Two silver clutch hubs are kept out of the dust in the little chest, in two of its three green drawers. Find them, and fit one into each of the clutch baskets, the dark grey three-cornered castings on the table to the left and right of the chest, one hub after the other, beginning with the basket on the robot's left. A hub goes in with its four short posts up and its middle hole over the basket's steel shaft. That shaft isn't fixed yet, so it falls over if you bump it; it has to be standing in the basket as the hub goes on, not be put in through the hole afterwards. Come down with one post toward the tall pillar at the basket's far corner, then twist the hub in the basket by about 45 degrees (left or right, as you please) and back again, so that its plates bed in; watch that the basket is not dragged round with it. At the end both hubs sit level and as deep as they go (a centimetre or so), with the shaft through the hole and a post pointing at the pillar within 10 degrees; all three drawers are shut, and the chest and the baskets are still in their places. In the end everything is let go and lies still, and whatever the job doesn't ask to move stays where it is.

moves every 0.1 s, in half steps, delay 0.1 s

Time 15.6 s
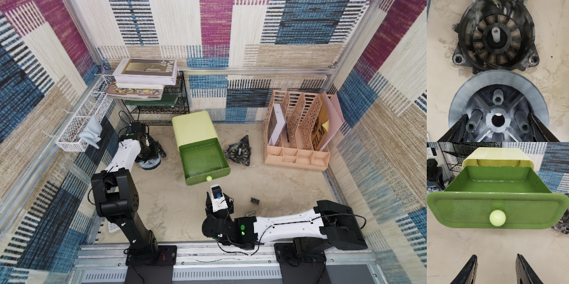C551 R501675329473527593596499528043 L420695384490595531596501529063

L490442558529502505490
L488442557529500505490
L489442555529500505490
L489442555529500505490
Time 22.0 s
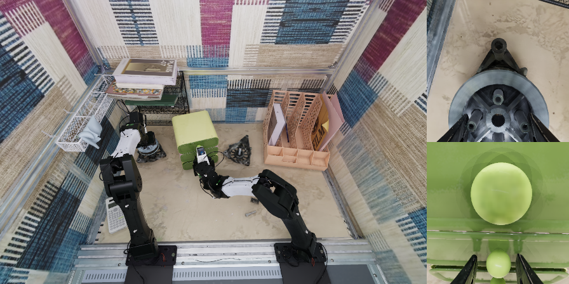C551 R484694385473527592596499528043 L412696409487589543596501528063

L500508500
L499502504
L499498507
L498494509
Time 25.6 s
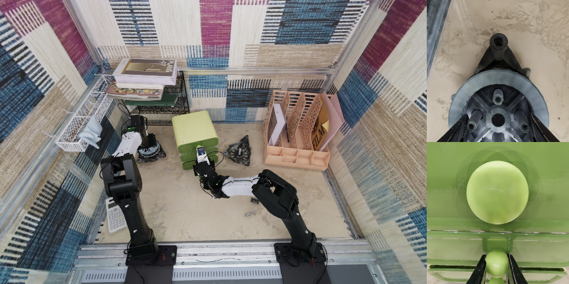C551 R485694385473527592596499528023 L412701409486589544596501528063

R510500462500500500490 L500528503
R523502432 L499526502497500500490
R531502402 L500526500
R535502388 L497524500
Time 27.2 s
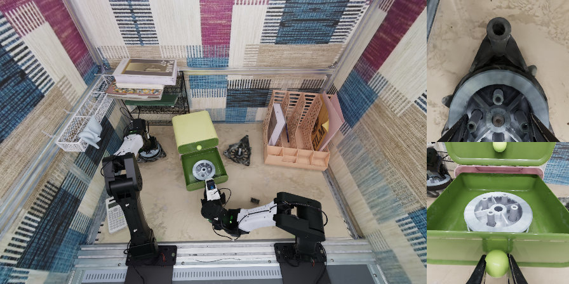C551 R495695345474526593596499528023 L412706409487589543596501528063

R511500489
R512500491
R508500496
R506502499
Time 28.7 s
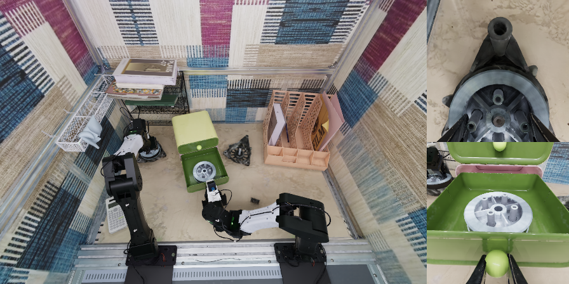C551 R496694344473527592596499528023 L412707409486589543596501529063

L486500489497450500490
L487500487496440502490
L486502486494434501490
L486502486494432501490
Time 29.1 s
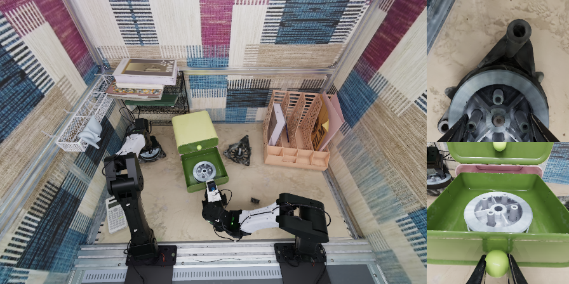C551 R496694344473527592596499528023 L411706408478589540588500548063

L488504486494434501490
L491504485493440502490
L491504485492444504490
L490502487493450505490
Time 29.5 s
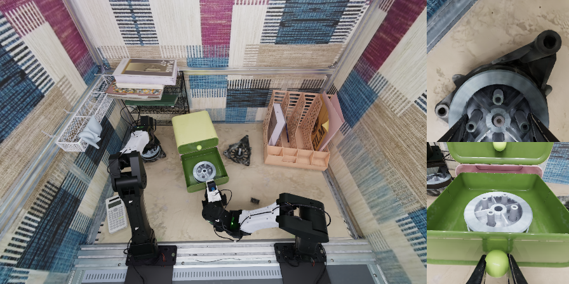C551 R496694344473527592596499528023 L411706408469590532571499571063

L490502484493452505490
L491502483493456505490
L491502483492458507490
L491502483492462507490
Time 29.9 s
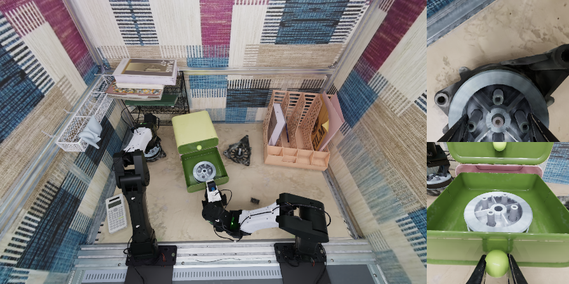C551 R496694344473527592596499528023 L411706409464590525554498584063

L491502483492466507490
L491500485492470507490
L491500488491474508490
L492500491493482509490
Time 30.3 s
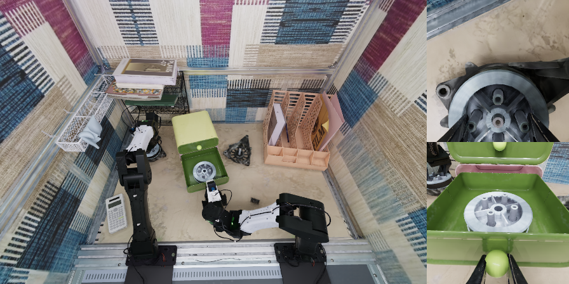C551 R496694344473527592596499528023 L411706409462590520542498591063

L493500492493488509490
L491500488493492509490
L491500488493494509490
L491500488493496509490
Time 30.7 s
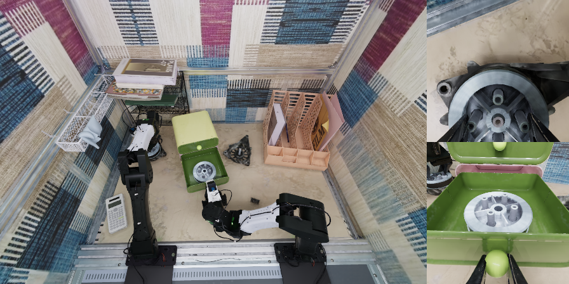C551 R496695343473527592596499528023 L411706410461590518537497593063

L491500488493496509490
L491500488493496509490
L491500488493496509490
L491500488491498508490
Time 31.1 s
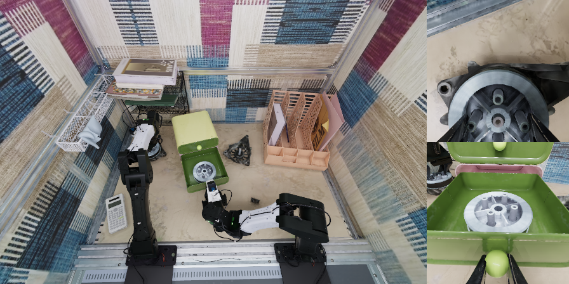C551 R496695343473527592596499528023 L411706410460590518536498593063

L493502487492498507490
L493502489493498505490
L493502489495498503490
L495502491
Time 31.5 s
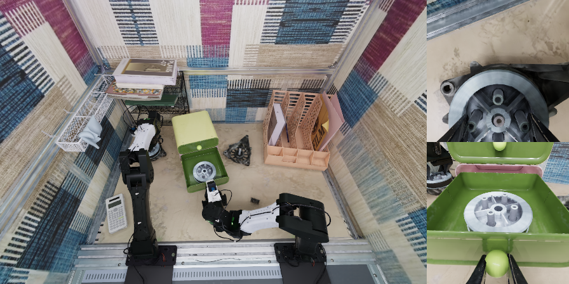C551 R496695343473527592596499528023 L411706409458589516536500593063

L495502491
L496502492
L498502493
L498502496
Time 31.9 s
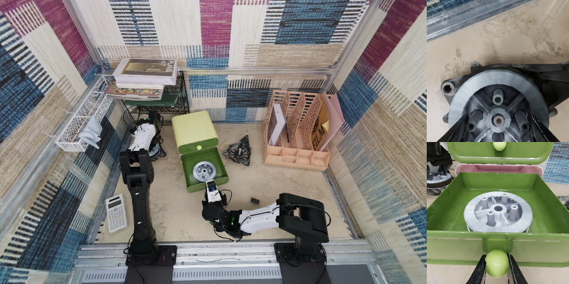C551 R496695343473527592596499528023 L410706409457589515536501593063

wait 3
L502498504501504498490
L503494510503508500490
L504494511503514500490
L504496511503522500490
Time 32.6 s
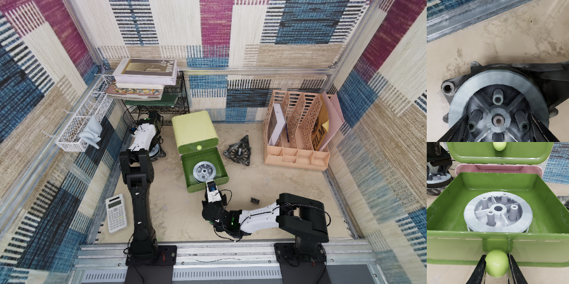C551 R496695343473527592596499528023 L410706409457589515536502593063

L504496514504528498490
L507490513507532498490
L509490512505536497490
L509490512507540495490
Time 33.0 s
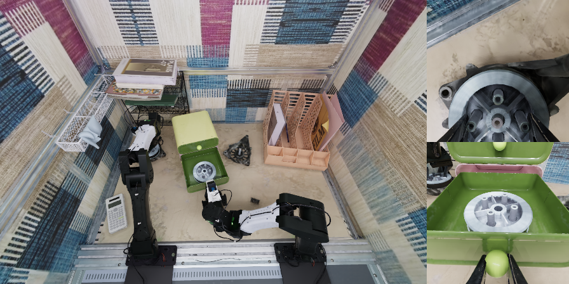C551 R496695343473527592596499528023 L410707409456588519546504589063

L511492511505544494490
L513492513505546491490
L514492511505550491490
L516492512505554491490
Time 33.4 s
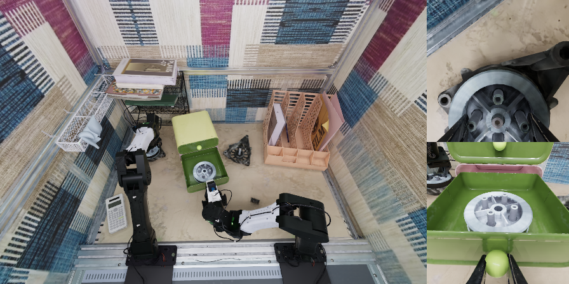C551 R496695343473527592596499528023 L410707410459588525560505580063

L518492512505562491490
L521492512505568491490
L524492511505572491490
L528494510505576491490
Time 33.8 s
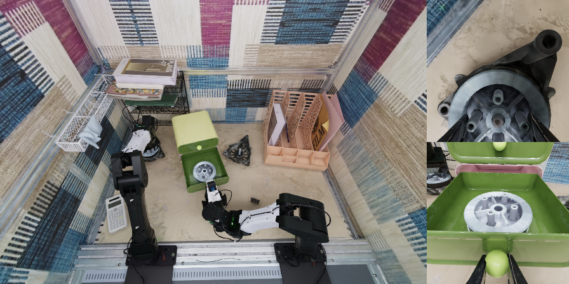C551 R496695343473527592596499528023 L410707410466588532577506564063

L529494508505576491490
L531496506506576489490
L530496504504568488490
L529496502504562488490
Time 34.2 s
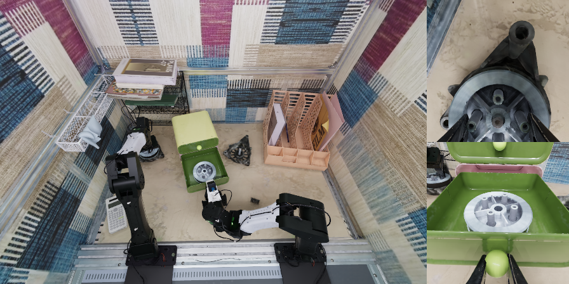C551 R496695343473527592596499528023 L410707409477589539592507539063

L526496500504546488490
L524498499506534487490
L524498499506524487490
L526498500507518488490
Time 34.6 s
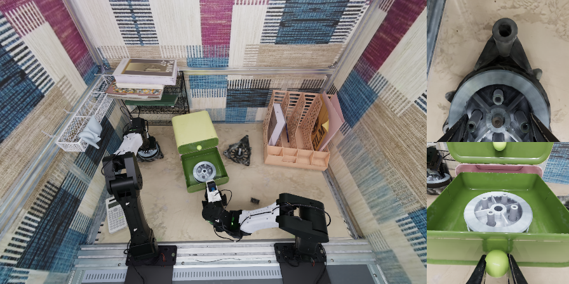C551 R496695343473527592596499528023 L409707409484590541597507524063

L526498500507516488490
L526498500506514487490
L526498500506514487490
L526498500504512488490
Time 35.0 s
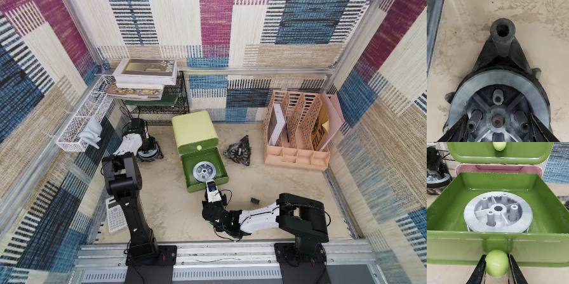C551 R496695343473527592596499528023 L409707409485589543597506522063

L524498499504510488490
L523498500503508490490
L517498501502506491490
L512496504502502494490
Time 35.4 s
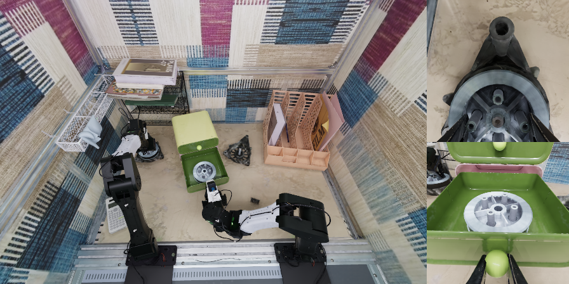C551 R496695343473527592596499528023 L410707409489589544598503519063

L509496505
L508496503
L508496503
L508496503
L508496503
L506496502
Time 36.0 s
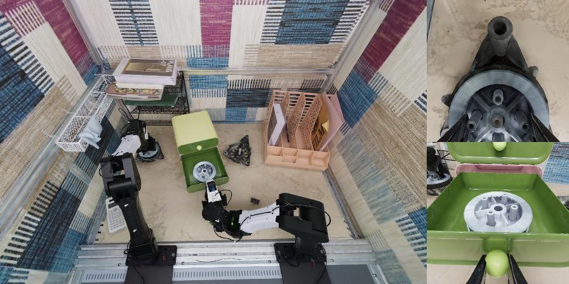C551 R496695343473527592596499528023 L411707409490589544598502518063

L505496504
L503496502
L502496504
L502496504
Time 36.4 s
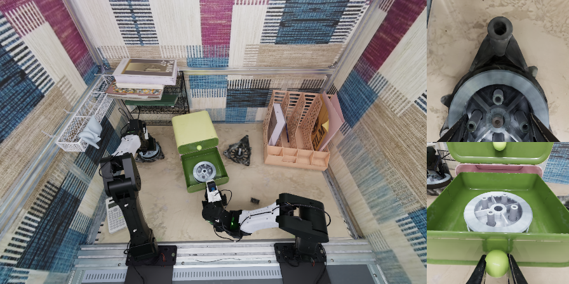C551 R496695343473527592596499528023 L411707409491589544598501518063

L500496503
L500496503
L500496503
L498496503
L498496503
L498496503
L498496503
L499500502
L499504502
L500500497499500502514
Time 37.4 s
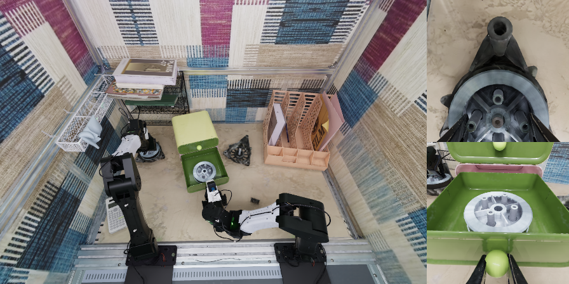C551 R496695343473527592596499528023 L411707409491589544598500518063

L501498493497500500514
L501466488499500502513
L495442483499498502500
L494424459506496502500
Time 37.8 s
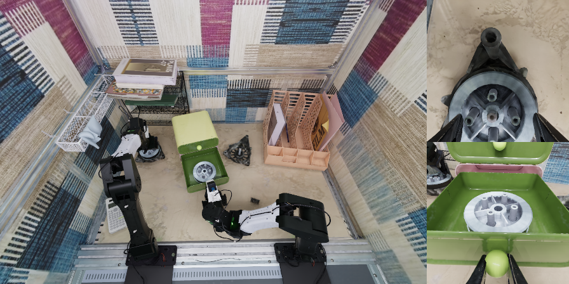C551 R496695343473527592596499528023 L413702409493588547599499517076

L496418438513494503500
L496450425506494502500
L490484436500492503500
L483524466493492502500
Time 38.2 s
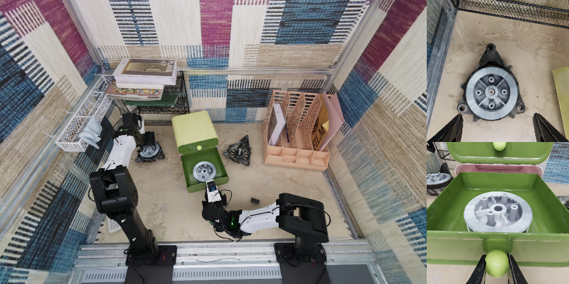C551 R496695343473527592596499528023 L416682402493581558599498516076

L482556478486492502500
L478562485483494502500
L477556487486494502500
L477554487486494502500
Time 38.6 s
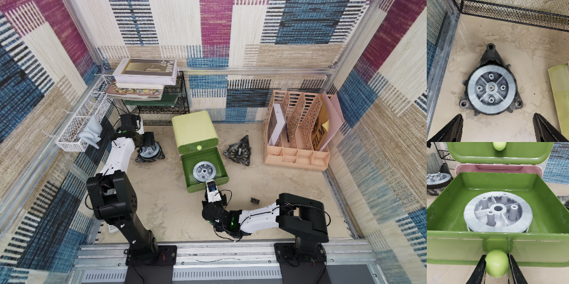C551 R496695343473527592596499528023 L416680400492580559599498516076

L479556488486494502500
L483550492486494502500
L484540495489494501500
L485530496490496503500
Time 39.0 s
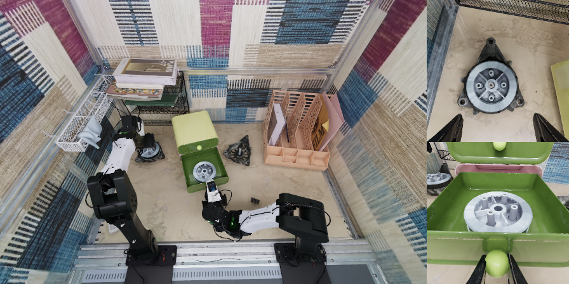C551 R496695343473527592596499528023 L416684399492582557599498516076

L491514495496498502500
L495504496
hold
hold
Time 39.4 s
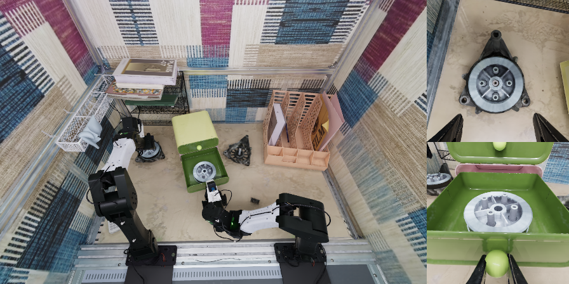C551 R496695343473527592596499528023 L415687399491584554598499518076

hold
hold
L515482497500506500490
L529468495498514499490
L557426499503524500469
